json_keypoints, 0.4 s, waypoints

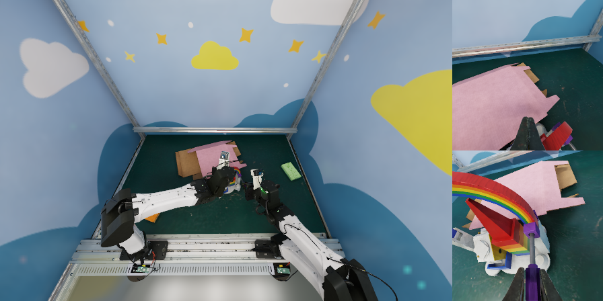R 274 -169 118, 74 48 -48, 34 -87 -35, 14. L 338 -71 214, 91 -23 -35, -23 -97 4, 0. Camera -52 -56 800, 63 -2 -78, -1 -100 2
{"right": {"points": [185.6, -225.8, 175.5, 268.5, -153.6, 124.4, 280.2, -183.6, 112.5]}, "left": {"points": [229.2, -43.3, 255.5, 336.0, -80.6, 214.4, 340.7, -61.2, 213.6]}}

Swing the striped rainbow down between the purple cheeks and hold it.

{"right": {"points": [197.8, -220.5, 177.6, 284.2, -154.3, 126.2, 291.2, -171.7, 119.3]}, "left": {"points": [226.4, -43.0, 238.5, 329.9, -80.4, 189.5, 335.0, -61.1, 189.6]}}
